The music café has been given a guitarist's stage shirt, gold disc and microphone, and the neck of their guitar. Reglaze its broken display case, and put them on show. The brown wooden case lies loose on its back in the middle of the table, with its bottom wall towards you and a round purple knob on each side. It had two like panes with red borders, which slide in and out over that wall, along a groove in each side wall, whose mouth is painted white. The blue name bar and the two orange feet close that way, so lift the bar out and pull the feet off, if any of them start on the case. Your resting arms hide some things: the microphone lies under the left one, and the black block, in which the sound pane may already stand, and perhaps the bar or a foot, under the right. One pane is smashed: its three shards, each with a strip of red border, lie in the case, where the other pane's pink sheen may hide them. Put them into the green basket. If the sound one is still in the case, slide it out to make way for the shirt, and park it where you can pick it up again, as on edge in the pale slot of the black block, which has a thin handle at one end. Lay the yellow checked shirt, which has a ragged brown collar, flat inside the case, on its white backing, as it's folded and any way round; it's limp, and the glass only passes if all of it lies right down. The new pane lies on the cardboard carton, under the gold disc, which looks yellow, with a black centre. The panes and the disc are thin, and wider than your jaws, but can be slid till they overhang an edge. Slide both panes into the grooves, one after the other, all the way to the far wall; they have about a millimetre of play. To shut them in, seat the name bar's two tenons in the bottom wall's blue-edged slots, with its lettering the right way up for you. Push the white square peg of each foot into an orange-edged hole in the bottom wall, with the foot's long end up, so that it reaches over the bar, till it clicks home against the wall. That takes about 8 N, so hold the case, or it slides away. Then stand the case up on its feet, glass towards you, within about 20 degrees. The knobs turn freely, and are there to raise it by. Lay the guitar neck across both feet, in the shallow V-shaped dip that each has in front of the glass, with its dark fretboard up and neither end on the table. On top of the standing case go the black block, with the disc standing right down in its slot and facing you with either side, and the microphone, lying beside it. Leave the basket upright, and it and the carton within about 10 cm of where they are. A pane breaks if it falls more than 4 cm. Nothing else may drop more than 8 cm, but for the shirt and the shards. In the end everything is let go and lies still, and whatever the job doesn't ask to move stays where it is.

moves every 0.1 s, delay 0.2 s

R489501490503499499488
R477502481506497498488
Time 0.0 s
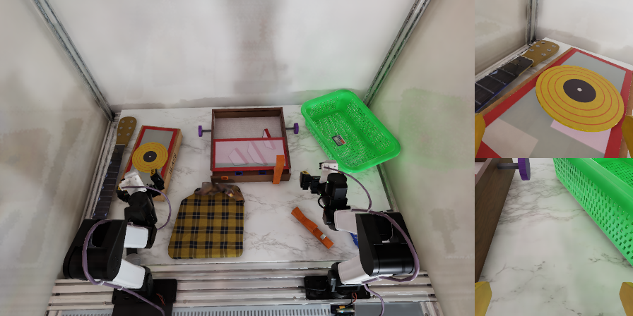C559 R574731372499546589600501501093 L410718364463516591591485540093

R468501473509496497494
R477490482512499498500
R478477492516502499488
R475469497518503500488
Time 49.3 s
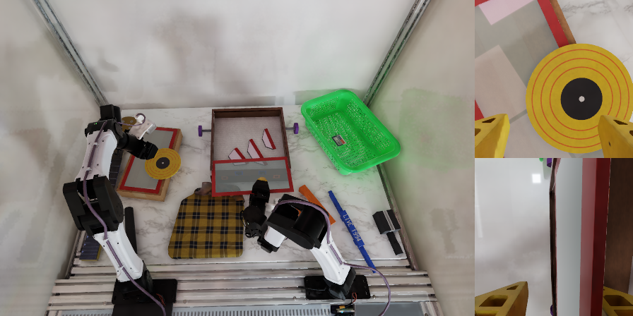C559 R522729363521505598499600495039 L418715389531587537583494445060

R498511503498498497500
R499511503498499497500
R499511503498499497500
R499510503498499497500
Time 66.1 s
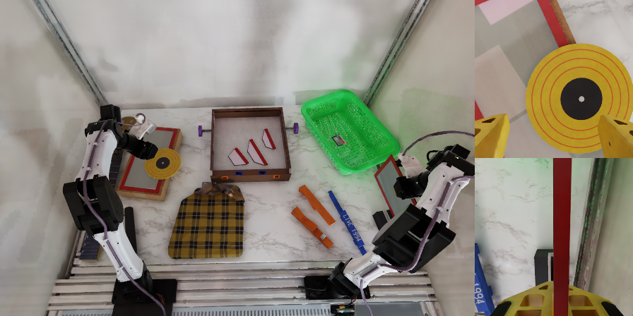C559 R630710341498597523599498515001 L418715389531587537583494445060

R501510501
R500513500
R500512501
R500513501
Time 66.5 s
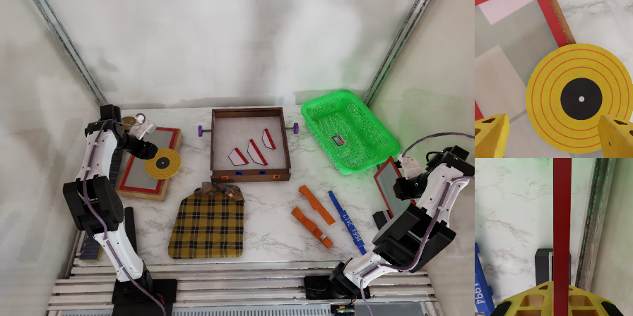C559 R630712340497597522599500514001 L418715389531587537583494445060

R500509501
R500508501499499500500
R500507501
R499509500
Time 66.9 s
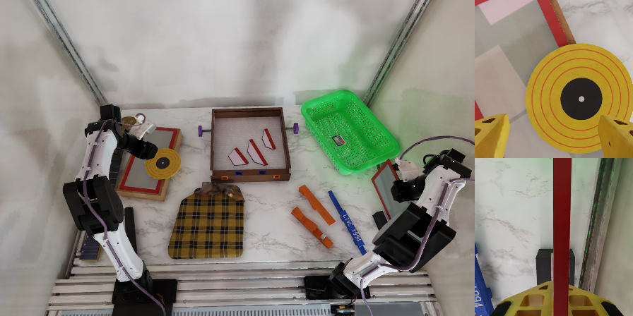C559 R629715340497598522599500514001 L418715389531587537583494445060

R499508499
R499508500
R499508500
R499508500
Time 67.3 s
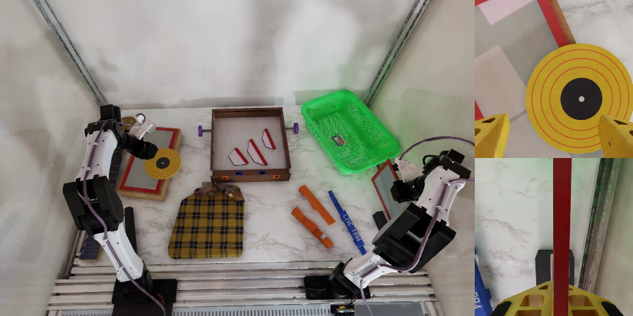C559 R629715340497598522599500514001 L418715389531587537583494445060

R499508500
R499508500
R499508500
R499508500
R496497497497499502500
R493486494496499504500
R495481496497499503500
R499476500498499501500
R501485502500499500500
R501494503500499499500
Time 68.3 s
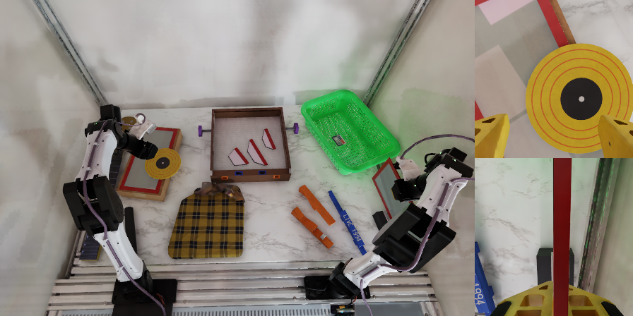C559 R630712340497597522599500514001 L418715389531587537583494445060

R499506501
R500511501
R498512500
R499511501
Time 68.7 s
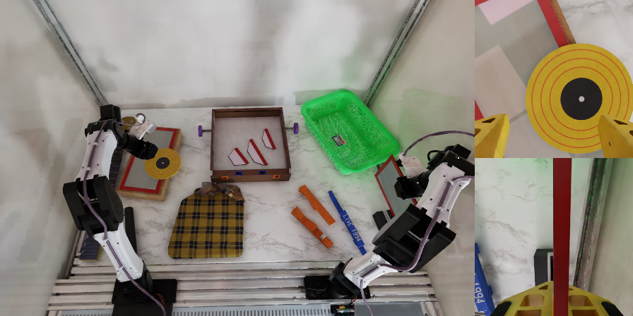C559 R630710341498597523599499514001 L418715389531587537583494445060

R500509502
R500510502
R500507501499499500500
R499506501
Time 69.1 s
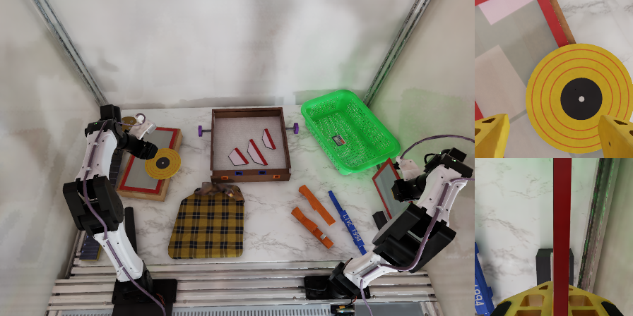C559 R629715340497598522599500514001 L418715389531587537583494445060

R499506501
R498508500
R498508500
R498508500
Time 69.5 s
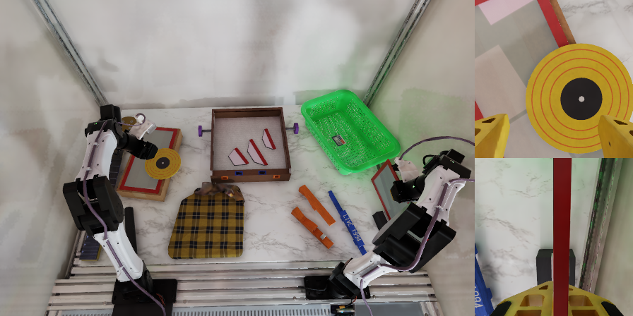C559 R629715340497598522599500514001 L418715389531587537583494445060

R499508501
R499508501
R499508501
R499508501
R499508501
R499508501
R496497498497499502500
R493486494495499504500
R495481497497499503500
R499476501498499501500
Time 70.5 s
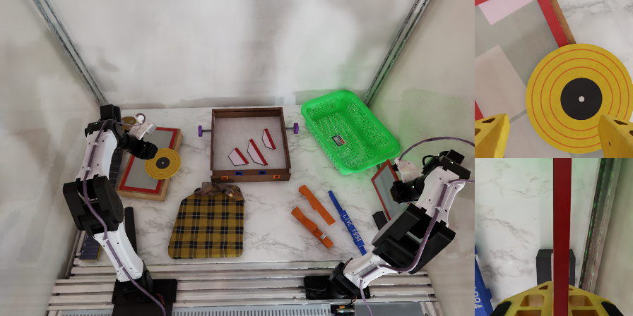C559 R629715340497598522599500514001 L418715389531587537583494445060

R500485502500499499500
R501494503500499499500
R499505502
R500510502
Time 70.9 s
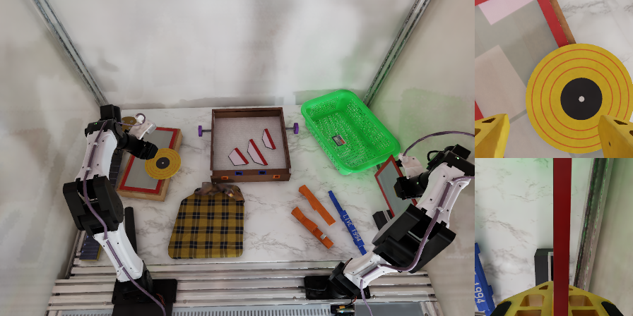C559 R630710341498597523599499514001 L418715389531587537583494445060

R499511501
R499512501
R499510501
R499511501
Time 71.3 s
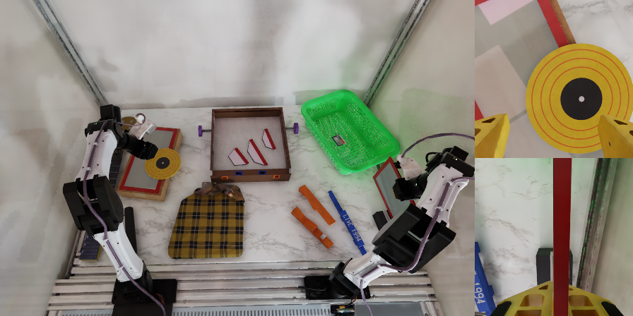C559 R630712340497597522599500514001 L418715389531587537583494445060

R499507501499499500500
R500505502
R499506501
R498508500499499500500
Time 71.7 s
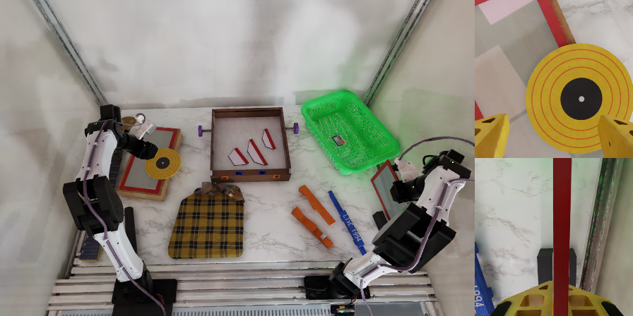C559 R629715340496598521599501514001 L418715389531587537583494445060

R499506501
R500502502
hold
hold
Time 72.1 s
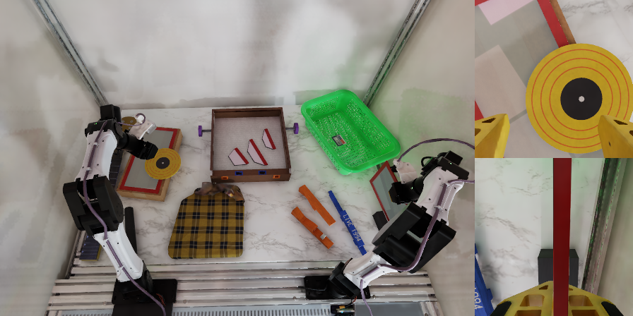C559 R629717339496598521599501514001 L418715389531587537583494445060

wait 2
R500504501 L494491490498494501500
R500507500 L488482479497487502500
R500508500 L486479475496485502500
R501507500 L482471467496481504500
R501504501 L478467463496479505500
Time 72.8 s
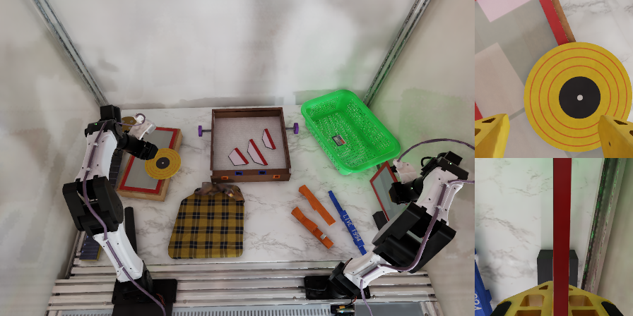C559 R629718339496598521599501514001 L418714386530588536586491450060

R501503501 L478473465496480505500
R500503500499500500514 L478476461495478505500
R500503500499500500506 L478479459495477505500
R500503500 L480483461495479505500
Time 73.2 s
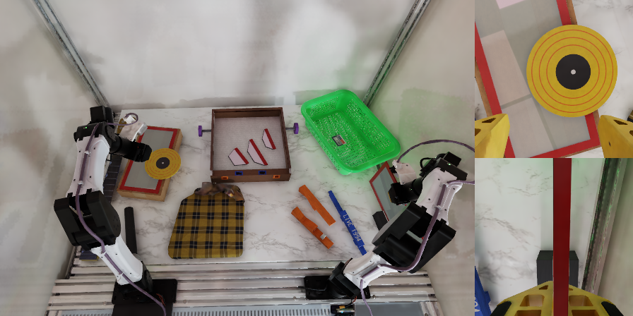C559 R629718339496598521599501514004 L414705378521589539594493465060

R500503500499500500527 L479480460496478505500
R499503499499500500533 L479479458496477505500
R499503499499500500518 L481483461496479505500
R498502497498500501500 L481482458496478505500
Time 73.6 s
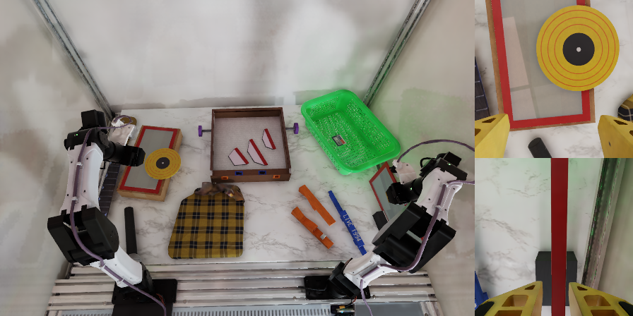C559 R629718340497598522599500514027 L410700370513591539598494481060

R497501496498500502500 L481483455497476505500
R497501496 L483487460497479505500
R498492496 L484484458499479505500
R499483496 L485482458501479505500
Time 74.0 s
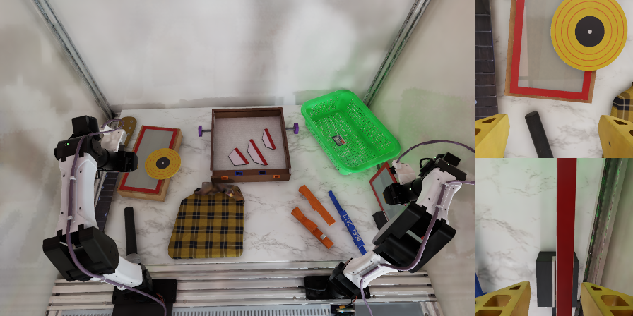C559 R629719340496598521599501514036 L407695359505592539600495499060

R497469493498500502500 L487487466501483504500
R495456491497500503500 L489491477500488504500
R491449487496500504500 L490497488499493504500
R488460484494500505500 L491502492498495503500
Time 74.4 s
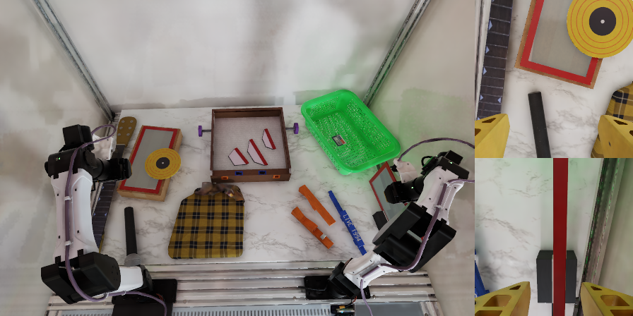C559 R629715340496598522599500514036 L405689350498591541599496514060

R485464489495500505500 L491502493498495503500
R483464496496500504500 L491502493498495503500
R486468499498501502500 L493501494499496503500
R480472509499500501500 L495500495500498503500
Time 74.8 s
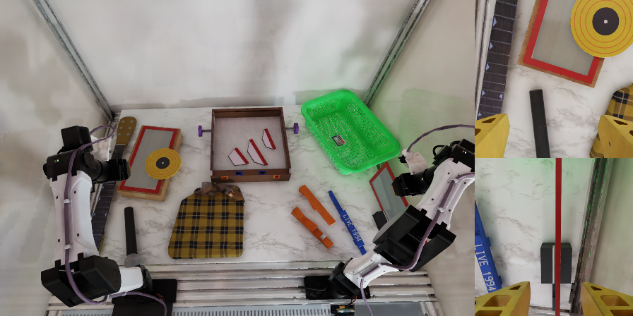C559 R629702340496598522599500515036 L405689349496591541598497517060

R474478515500500501500 L497498497
R471477523501500500500 L499496499
R478481517 L500496500
R479484517501502499500 L500498501
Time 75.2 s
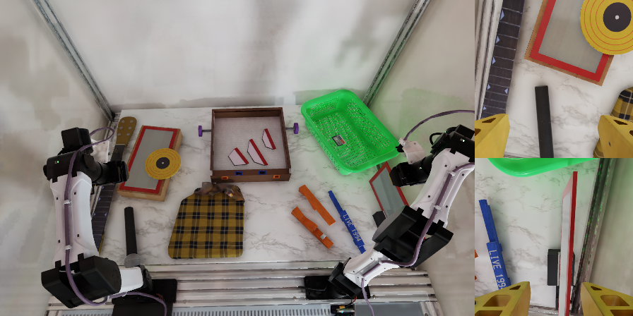C559 R622694348497597524598499519036 L403690347492592539598500520060

R477486517501502499500 L500499502
R472485523502502499500 L500499502
R477485520 L500499502
R479488521502503498506
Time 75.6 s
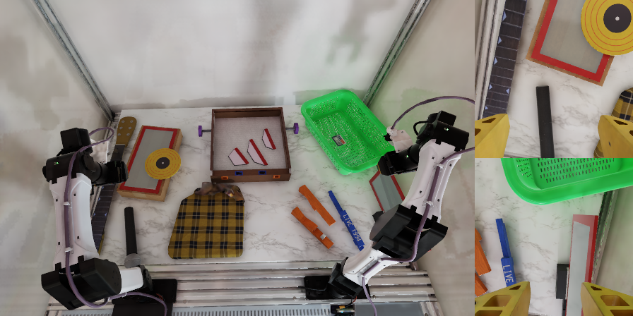C559 R614691355497596526598498521036 L403690347492591540598500520060

R479491522502504498506
R474492527503504497500
R479492523503503498500
R481493525505504497500
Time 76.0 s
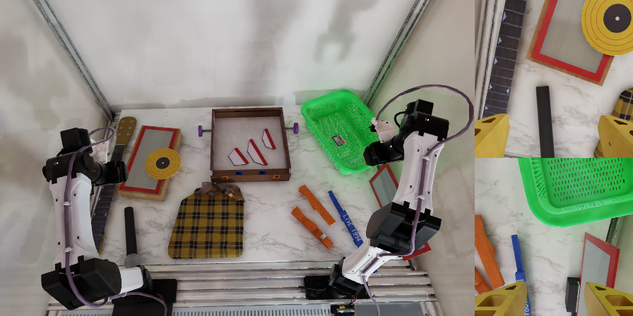C559 R606690361497596527598497522041 L403690347492591540598500520060

R481495528506504497500
R477496533506504497500
R480496530506502497500
R481497531507503497500
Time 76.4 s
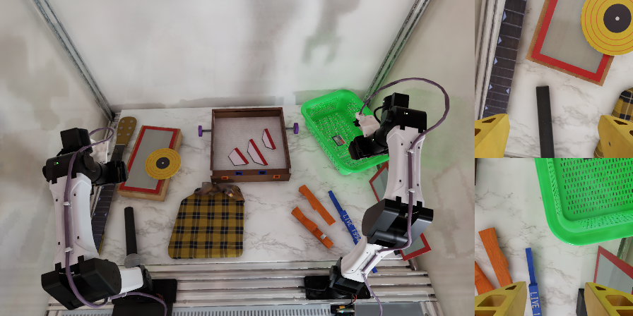C559 R596692368497596526597497522041 L403690347492591540598500520060

R482498531508504497500
R478500535508504497500
R481499531508504498500
R481501532508504498506
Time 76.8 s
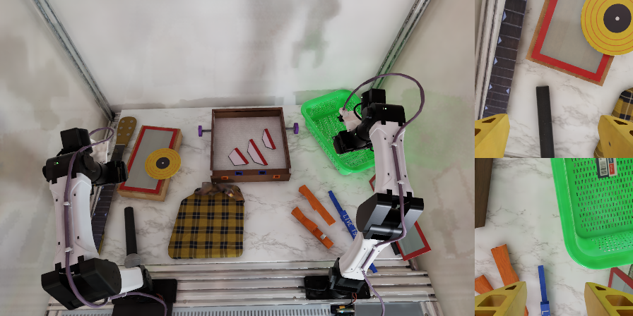C559 R587695375497596527597496524041 L403690347492591540598500520060

R481500532509504498506
R476503535509504498500
R479502531509503498500
R480502532509504498500
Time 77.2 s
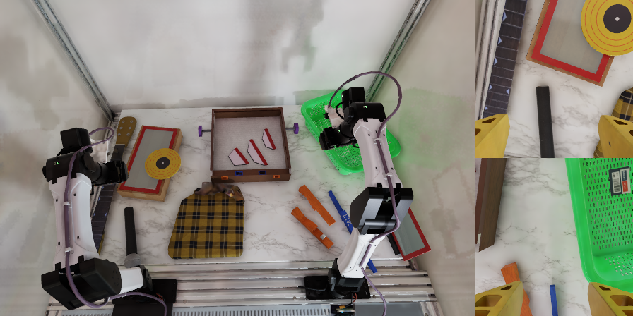C559 R577700383498596530597495524046 L403690347492591540598500520060

R480502533510504499500
R475506535510504499500
R479503532510503499500
R479504531510503500500
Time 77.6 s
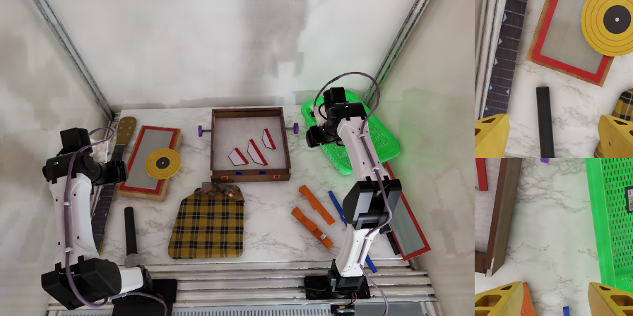C559 R568705389498595532597494523046 L403690347492591540598500520060

R479506532511503500500
R476511534511503500500
R479511529509502500500
R478514527508502501505
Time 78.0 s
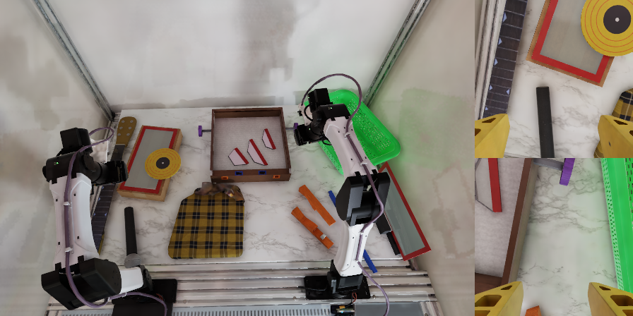C559 R561709395497593536597494523046 L403690347492591540598500520060

R478515527508502502505
R474518529509502502500
R477515525508502501500
R475515526508501502500
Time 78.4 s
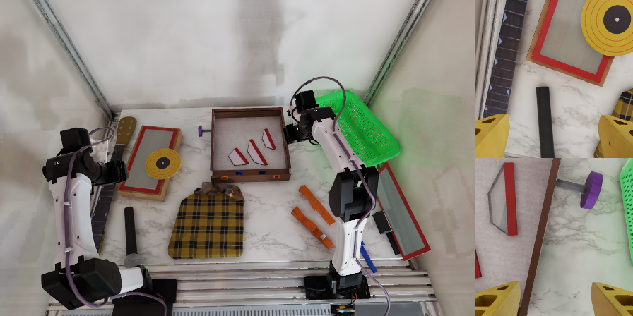C559 R551715402495591541597495524051 L403690347492591540598500520060

R474513528509501503500
R472512530509501504500
R474508528509501504500
R476503527510500504500
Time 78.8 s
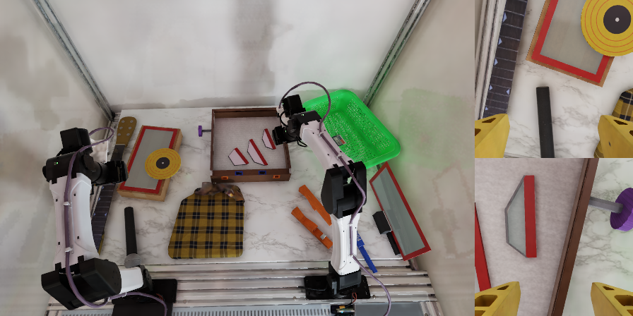C559 R542724406492590543596496526051 L403690347492591540598500520060

R479495528511500505500
R481490528511500505500
R482490526510500505500
R483491523509500504500
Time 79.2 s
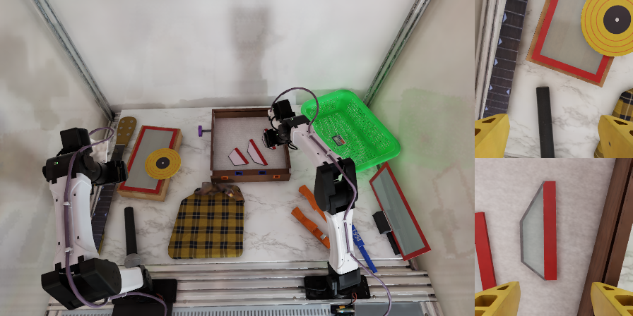C559 R537729408490589544596497527051 L403689347492591540598500520060

R485491520508500504500
R486491519508500504500
R487490519508500504500
R488490519508500504500
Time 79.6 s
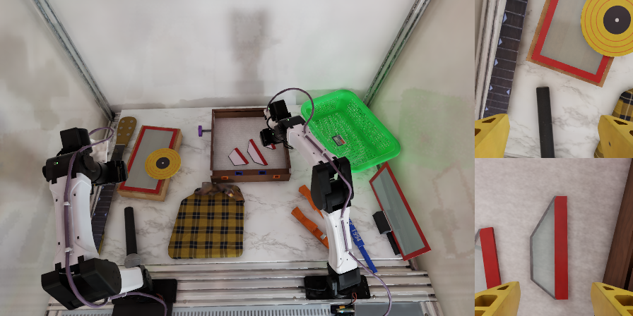C559 R533731411489588546596498528051 L403689348492591540598500520060

R487490519507500504500
R489489517507500504500
R491488516507500503500
R493487513506500503500
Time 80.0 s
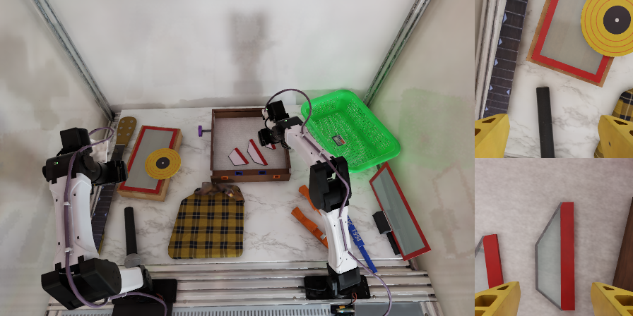C559 R531732413488587548596498528051 L403689348492591540598500520060

R494487513506500503500
R494487513506500503500
R494488513506500503500
R495489512505500503500
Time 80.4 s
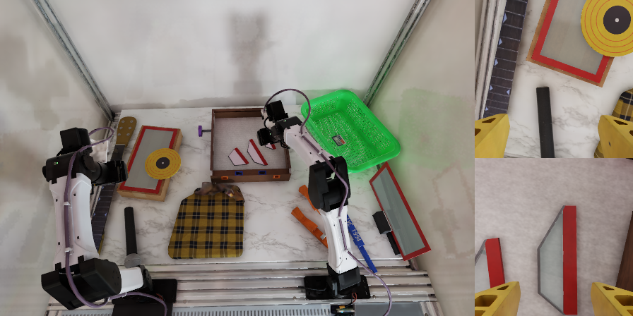C559 R531732413488587548596498528051 L403689348492591540598500520060

R496493508504500502500
R498497504
hold
hold
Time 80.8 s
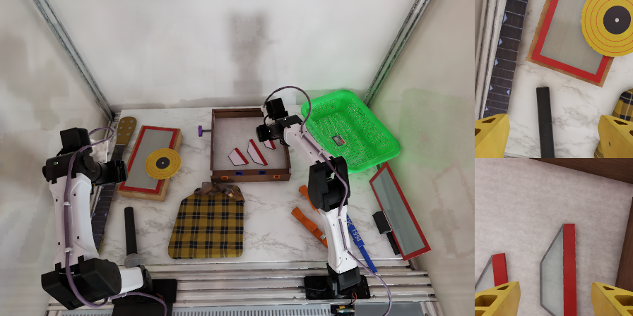C559 R529729417486584553596499528051 L403689348492591540598500520060

R500502498
R500502498
R500502498
R500502498
R500502498
R501502498
R501502498
R501502498
R501502498
R501502498
hold
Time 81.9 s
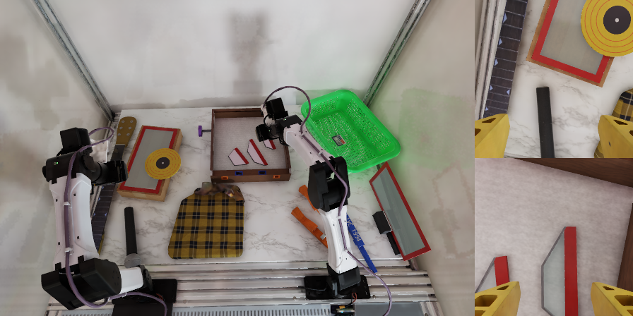C559 R529729417485584553596499528051 L403689348492591540598500520060

hold
R500498501
R500498501
R500498501
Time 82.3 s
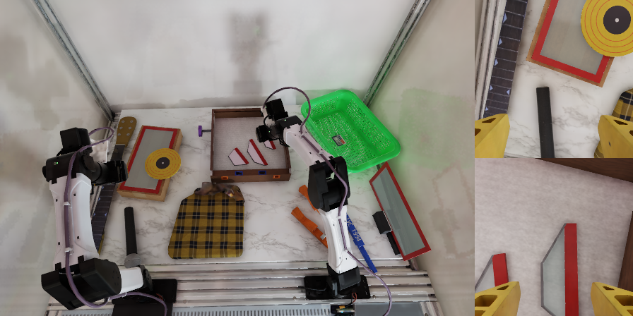C559 R529730416486584552596499528051 L403689348492591540598500520060

R499505506
R497512512502500501500
R497512512
R497515512
R497513511
R497512510
R498509509
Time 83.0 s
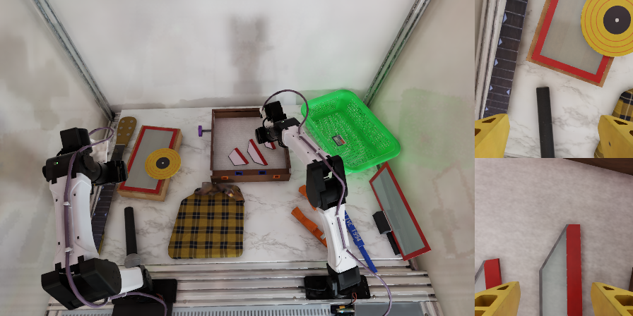C559 R529734418486584552596499528051 L403689348492591540598500520060

R499510506
R500511503500501500500
R500513502
R501517500498501500500
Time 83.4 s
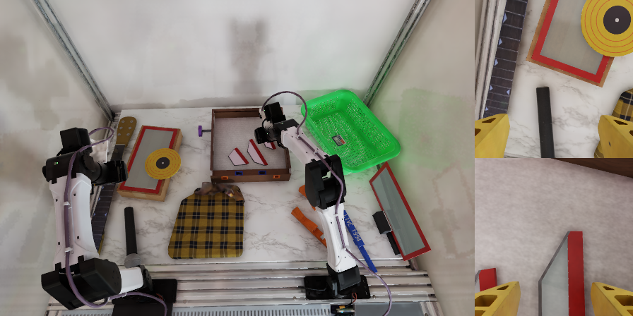C559 R528736420485583554596499528051 L403689348492591540598500520060

R502520498
R502520498497500499500
R501516498
R501512500
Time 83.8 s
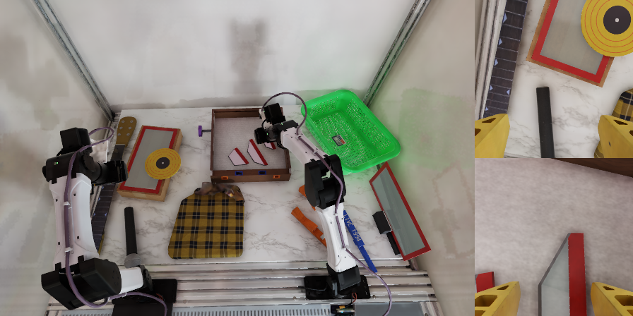C559 R528738419485583554596499528051 L403689348492591540598500520060

R501509500
R501509500
R501508500
R501509500
R501508500
R501506500
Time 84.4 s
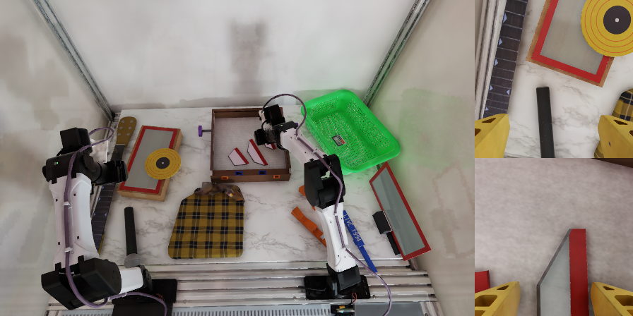C559 R528739419485583553596499528051 L403689348492591540598500520060

R501502500
hold
hold
R500502501
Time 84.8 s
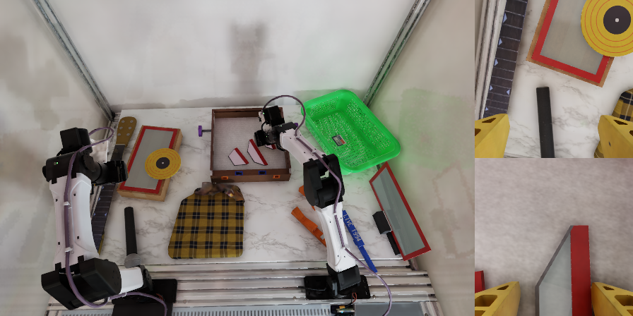C559 R528741419486584552596499528051 L403689348492591540598500520060

R500504502
R501504501
R501505500
R501505499
R501505498
R501505498
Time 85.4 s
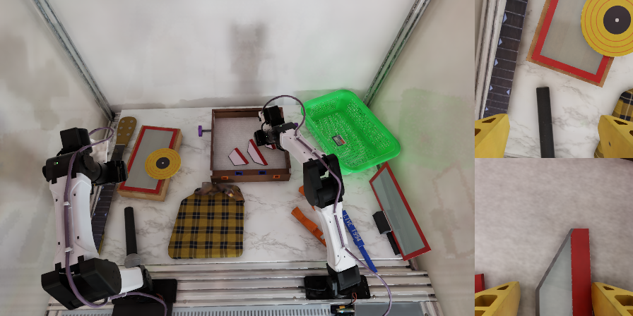C559 R528741420485583553596499528051 L403689348492591540598500520060

R502505498
R502505497
R502505497499500499478
R501505497498500499478
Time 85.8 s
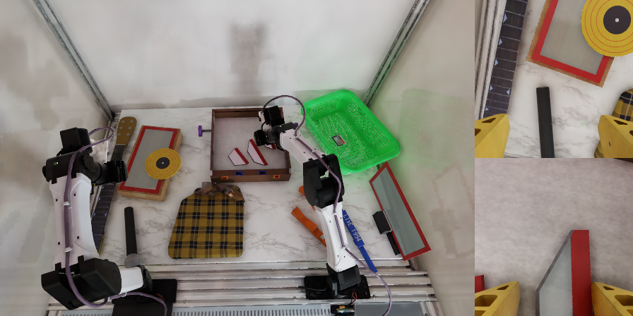C559 R528741420485583553596499528051 L403689348492591540598500520060

R501505496498500499488
R502505496498500499490
R502505496498500499490
R502505496498500499490
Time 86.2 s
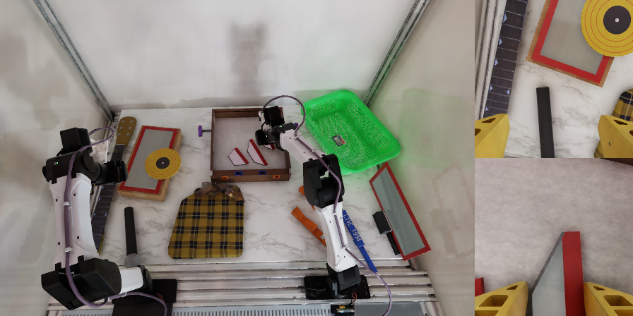C559 R528741420485583554596499528039 L403689348492591540598500520060

R502505495
R502505495497500499490
R503505494496500499490
R503503493496500499490
R502496493496500499490
R501488493497500499490
R501471494500500500490
R501453495503500501490
R501437496506500502490
R501420498510500503490
R500423501511500504490
R499429504511500504490
R499443503509500503490
R498454502507500502490
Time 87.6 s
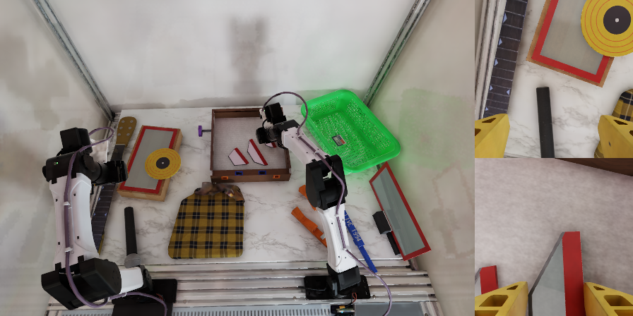C559 R528733419484582555596499528039 L403689348492591540598500520060

R499456502507500502490
R499455504507500502490
R499455505508500503490
R498459506508500503490
